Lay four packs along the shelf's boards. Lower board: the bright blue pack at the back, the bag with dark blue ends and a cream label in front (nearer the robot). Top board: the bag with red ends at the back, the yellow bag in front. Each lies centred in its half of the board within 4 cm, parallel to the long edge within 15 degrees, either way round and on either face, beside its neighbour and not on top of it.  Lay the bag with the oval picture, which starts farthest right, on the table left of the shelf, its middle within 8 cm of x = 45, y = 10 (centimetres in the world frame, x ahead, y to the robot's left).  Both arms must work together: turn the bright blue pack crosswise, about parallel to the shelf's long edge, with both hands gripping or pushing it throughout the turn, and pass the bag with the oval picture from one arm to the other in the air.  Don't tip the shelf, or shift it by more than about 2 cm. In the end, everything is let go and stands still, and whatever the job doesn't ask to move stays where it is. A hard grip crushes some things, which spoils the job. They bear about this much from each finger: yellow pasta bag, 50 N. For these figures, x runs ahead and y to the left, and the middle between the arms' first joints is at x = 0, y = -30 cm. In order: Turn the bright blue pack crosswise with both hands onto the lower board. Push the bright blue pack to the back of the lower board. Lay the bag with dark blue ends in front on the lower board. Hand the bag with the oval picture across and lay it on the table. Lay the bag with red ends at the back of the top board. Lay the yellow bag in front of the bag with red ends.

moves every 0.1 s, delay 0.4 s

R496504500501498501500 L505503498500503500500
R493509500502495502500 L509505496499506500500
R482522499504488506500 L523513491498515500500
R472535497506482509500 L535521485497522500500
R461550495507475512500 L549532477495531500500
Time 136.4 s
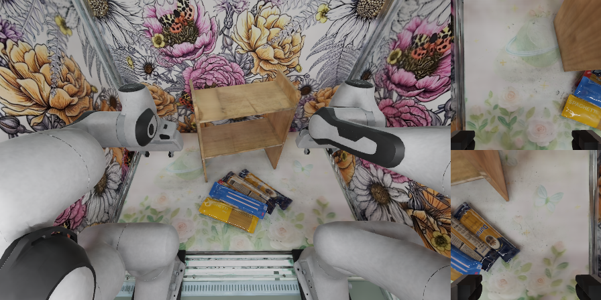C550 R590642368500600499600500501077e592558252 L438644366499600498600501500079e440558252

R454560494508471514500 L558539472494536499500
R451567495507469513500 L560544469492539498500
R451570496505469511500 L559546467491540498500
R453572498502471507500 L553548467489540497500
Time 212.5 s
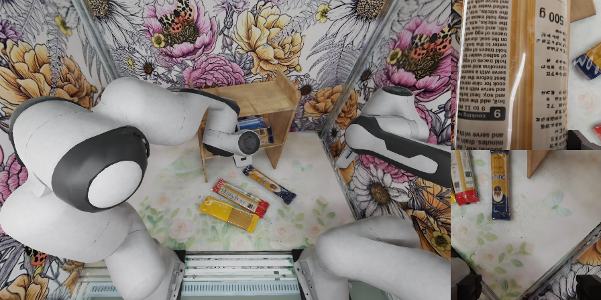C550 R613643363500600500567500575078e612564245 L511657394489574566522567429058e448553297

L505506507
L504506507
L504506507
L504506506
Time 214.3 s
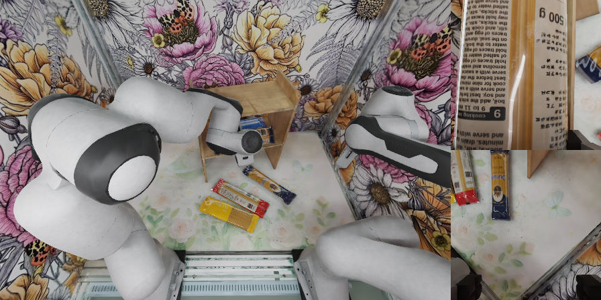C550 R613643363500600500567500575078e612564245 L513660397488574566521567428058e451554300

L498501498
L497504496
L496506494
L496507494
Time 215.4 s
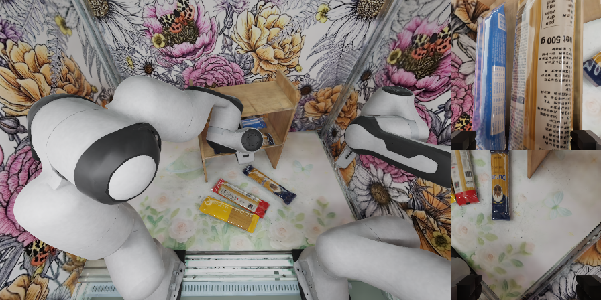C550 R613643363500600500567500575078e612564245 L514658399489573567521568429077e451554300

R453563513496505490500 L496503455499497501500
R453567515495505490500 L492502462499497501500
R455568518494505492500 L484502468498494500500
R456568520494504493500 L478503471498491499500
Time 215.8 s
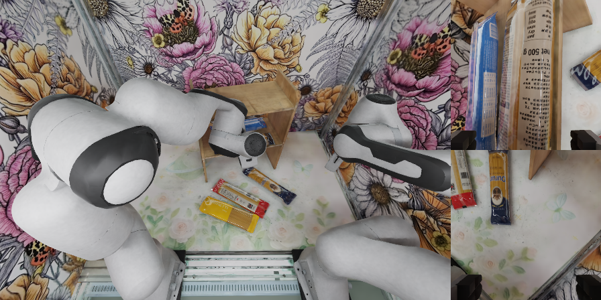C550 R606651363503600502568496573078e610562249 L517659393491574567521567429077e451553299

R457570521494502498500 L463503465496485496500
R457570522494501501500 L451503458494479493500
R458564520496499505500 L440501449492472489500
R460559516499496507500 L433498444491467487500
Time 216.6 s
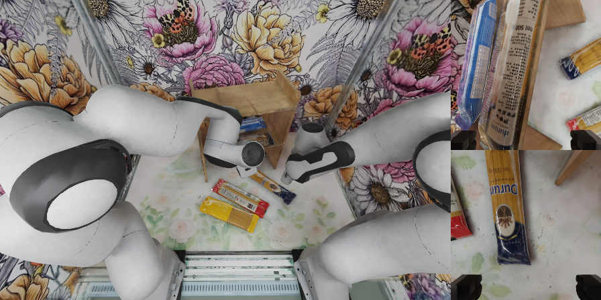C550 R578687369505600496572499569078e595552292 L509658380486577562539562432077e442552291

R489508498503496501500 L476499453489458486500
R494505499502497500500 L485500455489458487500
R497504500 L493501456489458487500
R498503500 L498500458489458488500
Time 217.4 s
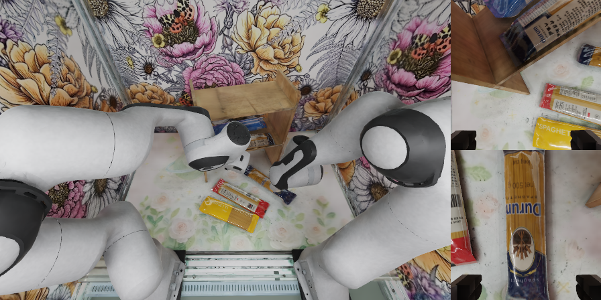C550 R568698369497600502567501574078e585554307 L492653363476592531593531481077e423553277

R498504500 L510496469488459488500
R498504499 L509497470488458487500
R499503500 L507498472488459487500
R500502500 L505498473488459486500
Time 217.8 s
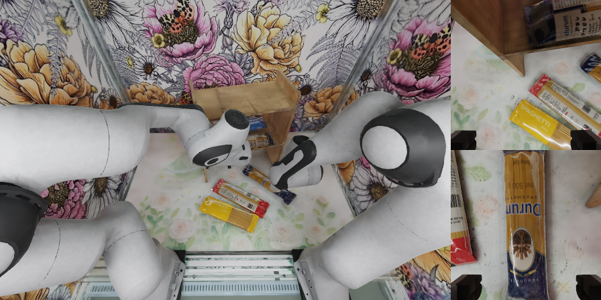C550 R568698369497600502567501574078e585554307 L494651358480597517597518514077e423553277

L501500476489461485500
L498501478490463484500
R501501501 L495504478491469485500
L492507477491474487500
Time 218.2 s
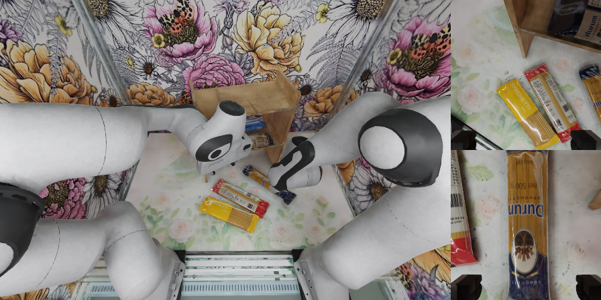C550 R567698369497600502566500575078e584554307 L499649354492600502583505556077e422553276

L492509476492481490500
L493509476493486492500
L496509476494491494500
L497509477495494496500
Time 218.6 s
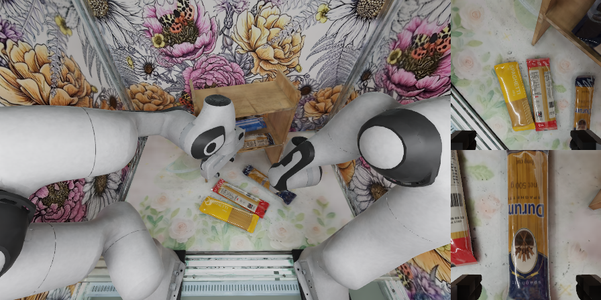C550 R567698369497600502566500575078e584554307 L500647354507600496559499580077e420554274

L498509478495496497500
L498509478495497498500
L498509479495498498500
L498509479495498498500
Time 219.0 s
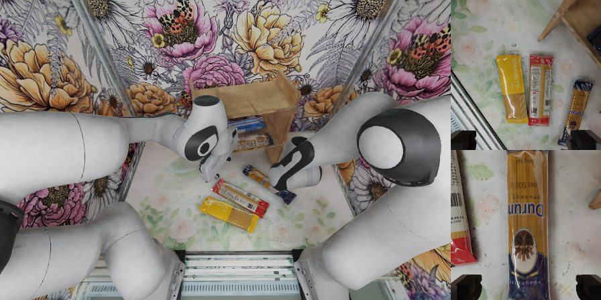C550 R567699369498600502566500575078e584554307 L499647353514599495549498587077e417555272

L498509479495498498500
L498509479495498498500
L498509479495498498500
L498509479495498498500
L497508481496499498500
L498504485
L500501491
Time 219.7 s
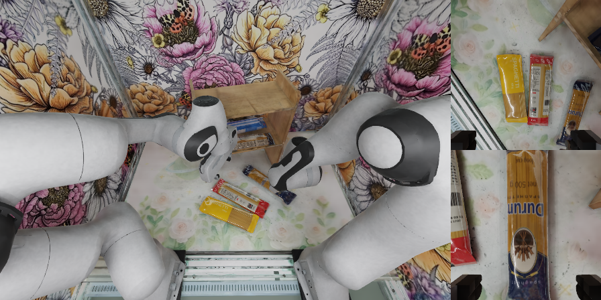C550 R567699369498600502566500575078e583555308 L499647353514599495548497588077e417555271

L501499495
L502499497
L502499497
L502500497
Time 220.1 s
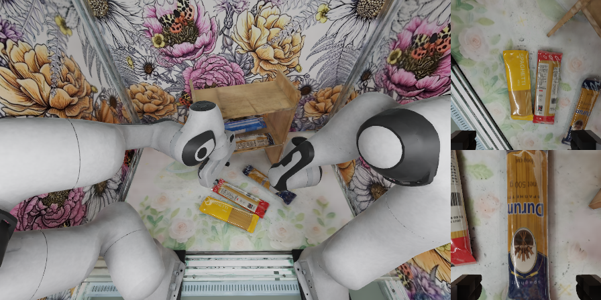C550 R567699369498600502566500575078e583555308 L498649349516598491546500589077e415556270

L502500497
L502500497
L502500497
L502499497
L502499498
L502499498
L502499498
L502499498
R500504501 L502499498
R499509501 L502500498
R498519502500499500500
R496529502
R496533502
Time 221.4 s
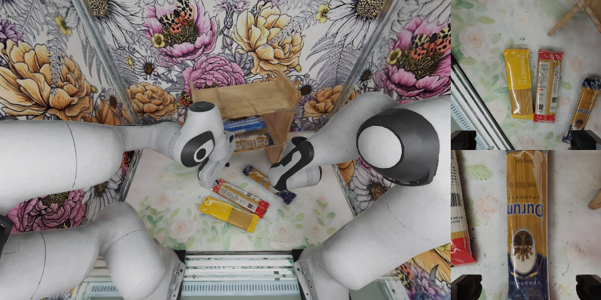C550 R567699369498600502566500575078e583555308 L498649348517598491546500589077e415556269

R499535503500498499500
R501526504
R502521505
R501516506
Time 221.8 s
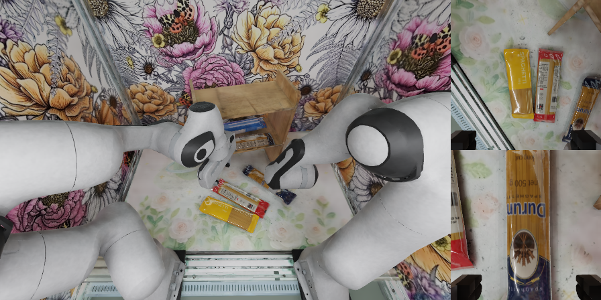C550 R567703369496600503566500576078e580557312 L499649348517598491546500589077e415556269

R500510505
R500509504
R500508504
R500507503
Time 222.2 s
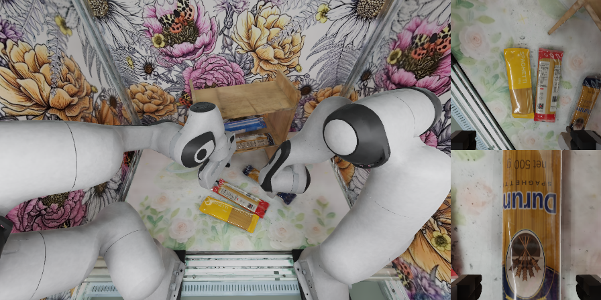C550 R566711369498600502564500577078e575562322 L499649348517598491547500588077e415556269

R500508504
R500508504
R500508504
R500507504
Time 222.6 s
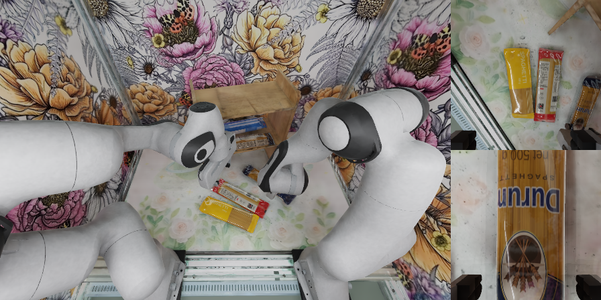C550 R566714369498600502564500577078e575564326 L499649348517598491546500589077e415556269

R500505504
R500502504
R500500504
R500498504
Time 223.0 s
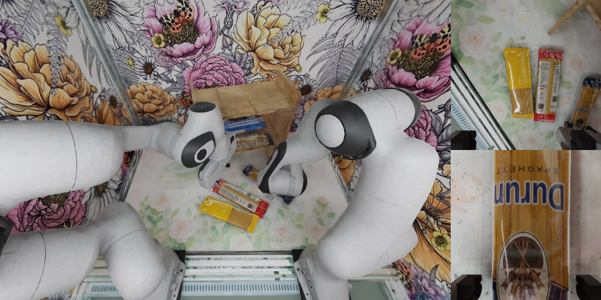C550 R566717369498600501564500577078e575566329 L499649348517598491546500589077e415556269

R500497504
R500497503
R500497503
R500497503
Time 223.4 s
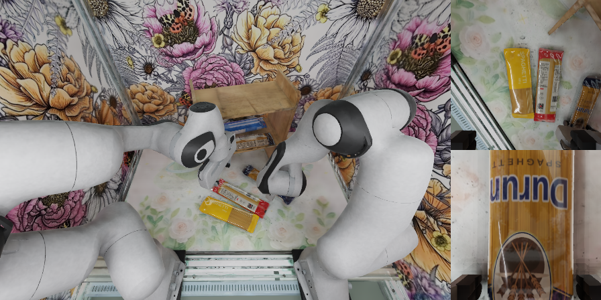C550 R566719369498600501564500577078e575567331 L499649348517598491546500589077e415556269

R500497503
R500497503
R500498503
R500498502
R500498501
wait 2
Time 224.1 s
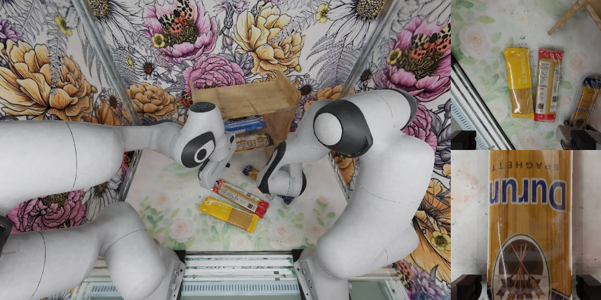C550 R566718370498600502564500577078e575567331 L499649348517598491546500589077e415556269

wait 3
R500499500500500500491
R500499500500500500491
R500499500500500500483
R500499500500500500483
R500499500500500500483
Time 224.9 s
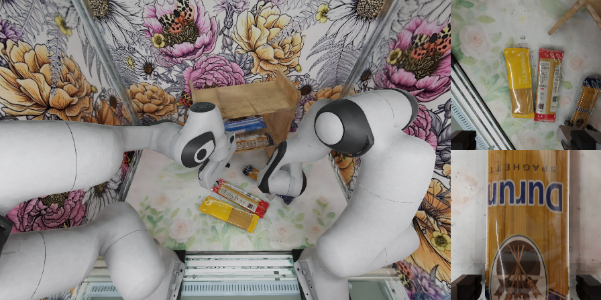C550 R566718370497600502564500576073e576567332 L499649348517598491546500589077e415556269

R500499500500500500483
R500499500500500500483
R500499500500500500491
R500499500500500500491
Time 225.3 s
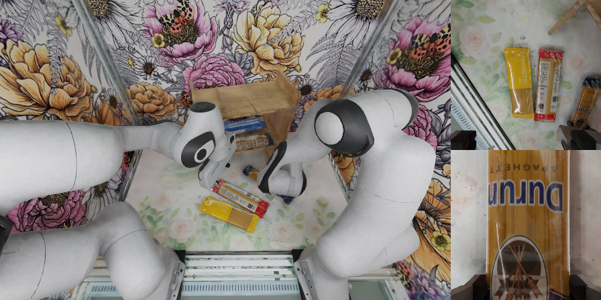C550 R566718370497600502564500576056e576567332 L499649348517598491546500589077e415556269

R500493500500500500491
R500488500
R500475500
R500462500
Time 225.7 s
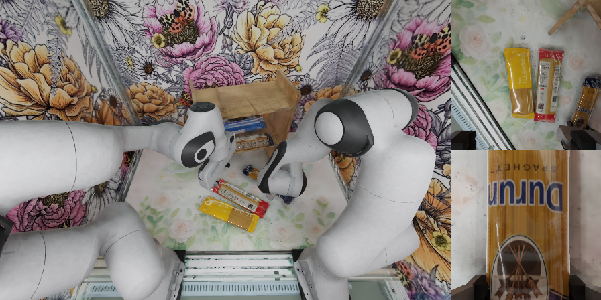C550 R566718370497600502564500576056e576567332 L499649348517598491546500589077e415556269

R495448497499499502490
R488438492498498503490
R486442487497498504490
R480447477497498503490
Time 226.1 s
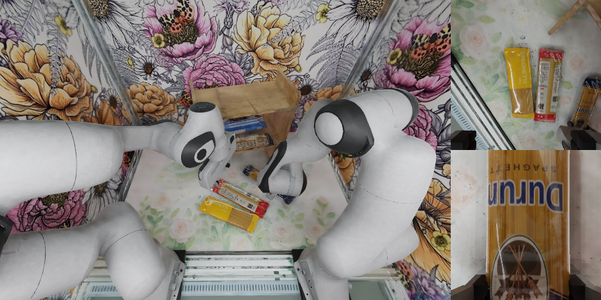C550 R567718370497600502565500576056e576567331 L499649348517598491546500589077e415556269

R476453469498497502490
R472457465498496501490
R478468471
R477469471500498500490
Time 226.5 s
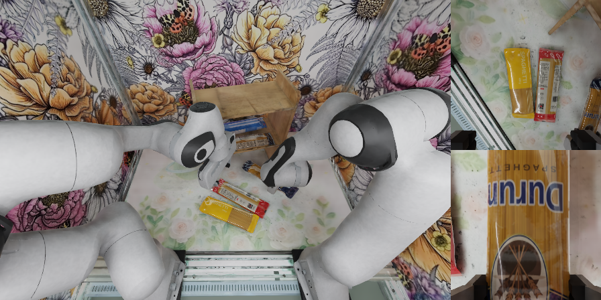C550 R565706371497600498561504579056e578559317 L499649348517598491546500589077e415556269

R475469470500498500490
R470467466500497499490
R475472473
R475470472502498499490
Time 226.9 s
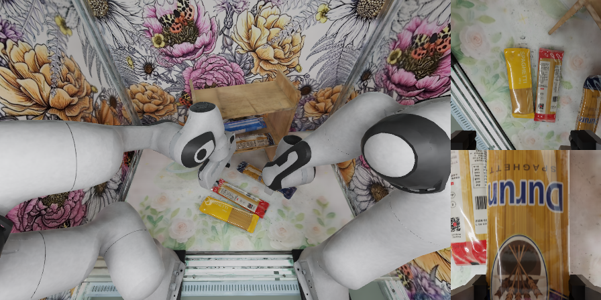C550 R559697364497600495557506582056e583554304 L499649348517598491546500589077e415556269

R476469471503498499490
R473467467503498499490
R479472473503499500490
R479470472504499500490
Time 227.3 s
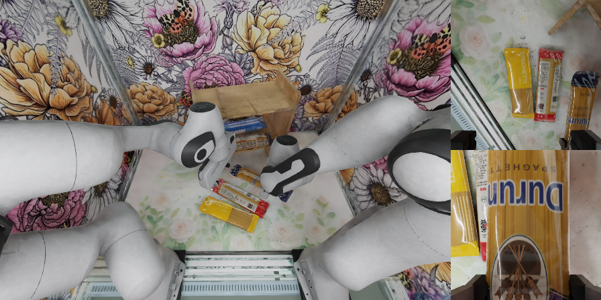C550 R551691357498600493554507584056e587552295 L499649348517598491546500589077e415556269

R479468471504499500490
R475465468505498500490
R480471474504499501490
R480469473505499502490
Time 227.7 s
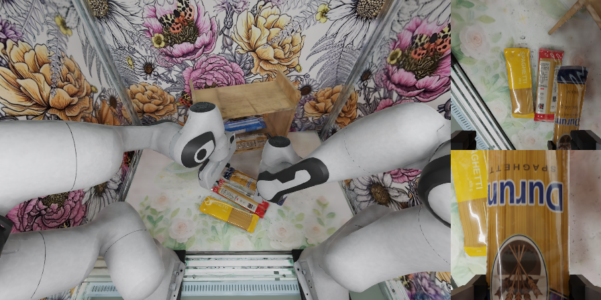C550 R543685351499600494551506586056e591551287 L499649348517598491546500589077e415556269

R480467472505500502490
R482469473504500502490
R481468473504501503490
R482468474504501504490
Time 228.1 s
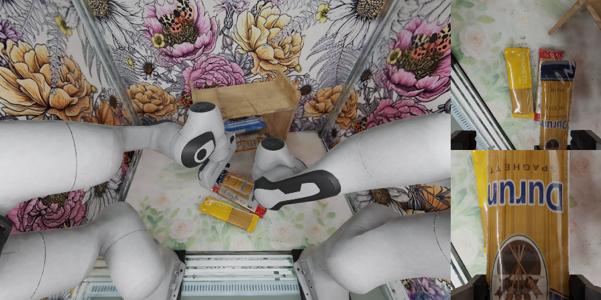C550 R536679344500600496548504588056e595551280 L499649348517598491546500589077e415556269

R485473478503501503490 L501505500
R489477482503502503490 L502511500
R493482487502502502490 L503520499
R496487491502503502490 L504529498
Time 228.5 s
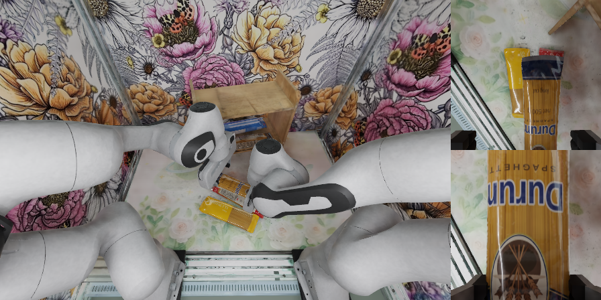C550 R531673338500600499545501589056e600552273 L499649348517598491546500589077e415556269

R498489493501503502490 L506535498
R499490493501503502490 L506535498
R499490494501503502490 L506528499
R499490494501503502490 L505524500
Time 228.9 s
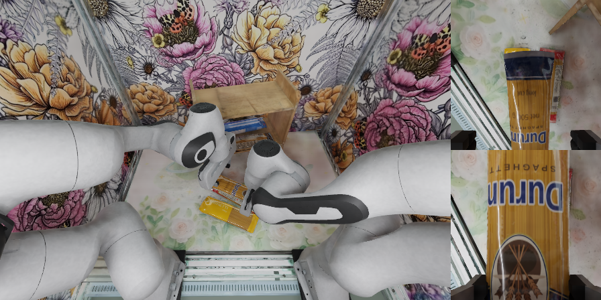C550 R527668334499600501544500590056e604553270 L499650347516598491547501589077e415556270

R499490494501503502490 L505520500
R499490494501503502490 L504518500
R499490494501503502490 L504518500
R499491494501503502490 L503516500
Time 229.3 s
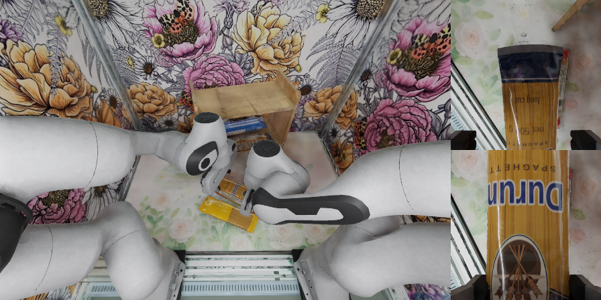C550 R527668334499600501544500590056e604553269 L500657346515598491547501588077e418555273

R499493495 L503516500
R501496496 L503516500
R502499498 L503515500
R502501499 L502513500
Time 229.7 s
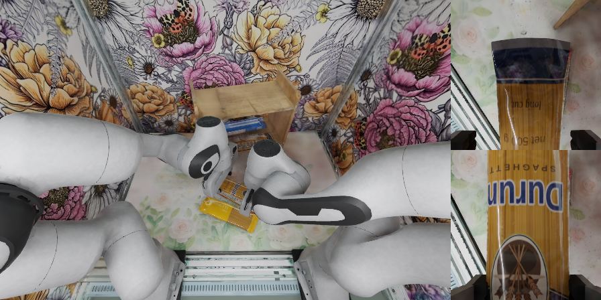C550 R527667334498600501545500589056e605554269 L501661346515598491546501589077e421554276

L501511500
L501509500
L501508500
L501507500
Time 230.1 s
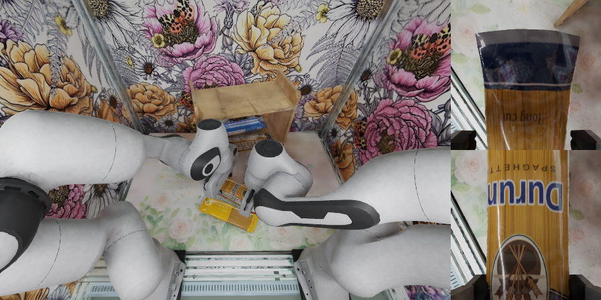C550 R527666333497600502546500589056e607555267 L501664346515598491546502589077e422553277

L501507500
L500507500
L501506500
L501505500
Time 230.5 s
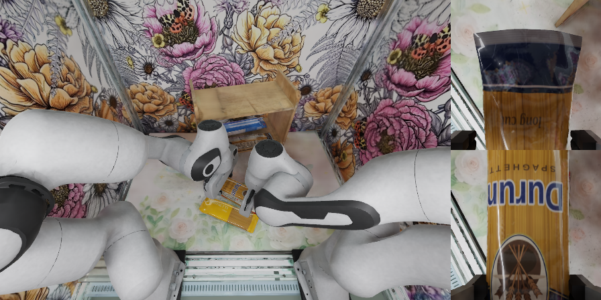C550 R527666333497600502547500589056e607555267 L501664346515598491546502589077e423553278

L501505500
L501505500
L501505500
L500505500
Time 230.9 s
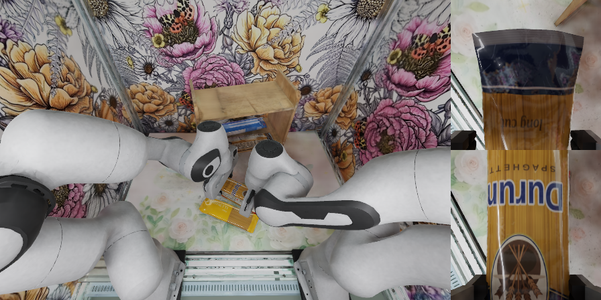C550 R527666333497600502547500588056e607555267 L501665346516598491546501589077e423553278

L500504500
L500503500
hold
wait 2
L500500501500500500491
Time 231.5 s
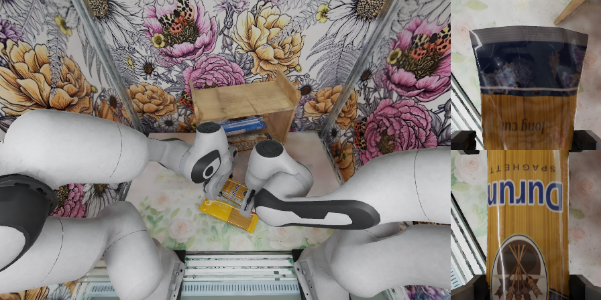C550 R527666333497600502547500588056e607555267 L501666346516598491546501589077e424553278

L500500501500500500491
L500500500500500500483
L500500499500500500483
L500500499500500500483
L500500499500500500483
L500500499500500500483
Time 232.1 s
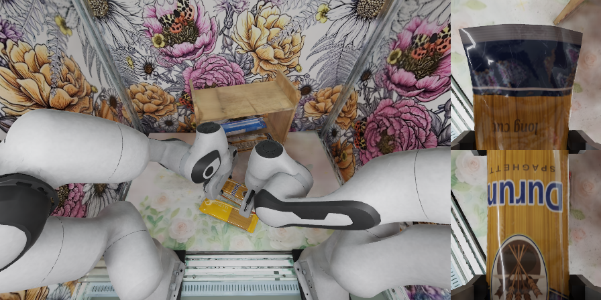C550 R527666332497600502546500589056e607555267 L502666346517598491546500589063e424553279

L500500499500500500491
L500500499500500500491
R500500501500500500523 L500500499500500500491
R500500501500500500523
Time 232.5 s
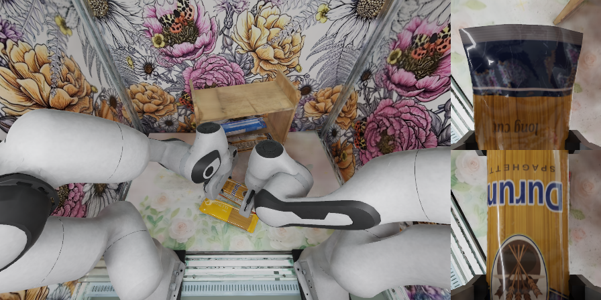C550 R527666333497600502547500588056e608555267 L502666346517598491546500589056e424553279

R501500501500500500518
R502502499 L502497502
R502504498 L503494503
R503505498 L503494503
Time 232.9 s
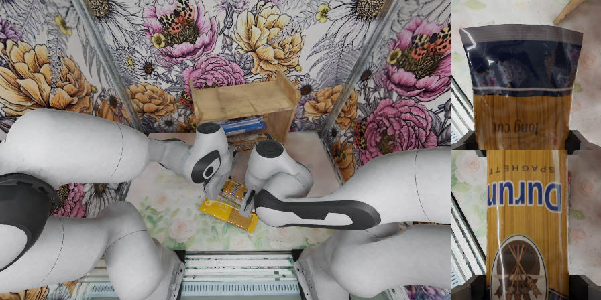C550 R527666333496600502547500588069e608555267 L501666346516598491546500589056e424553279

R503506498 L503494503
R503506498498499498500 L503494503
R503502497498499498500 L503494503
R503498497498499498500 L503494503
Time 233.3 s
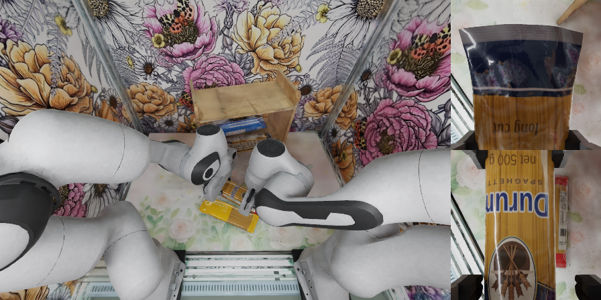C550 R526664333495600503547500588076e609555266 L501668346516598491546501589056e424553279

R503488497498499498500 L503494502
R504478496498499497500 L503494502
R504473496498499497500 L496495501500501500490
R504471496498499497500 L490497500499502501490
R505479497499499497500 L476499498497505503490
R505487497498499497500 L461502496496507505490
R505495498498499497500 L457503496496506505490
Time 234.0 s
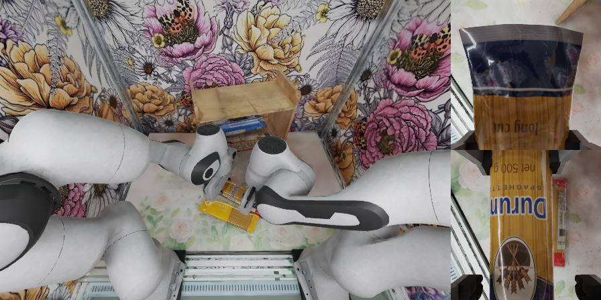C550 R526661333495600503547500588076e611556264 L501668346516598491546500589056e424553279

R505500498498499496500 L449503496496507505490
R504503498498499496500 L446502495496508505490
R504504498498499496500 L442501493496509505490
R504504498498499496500 L453498493498507504490
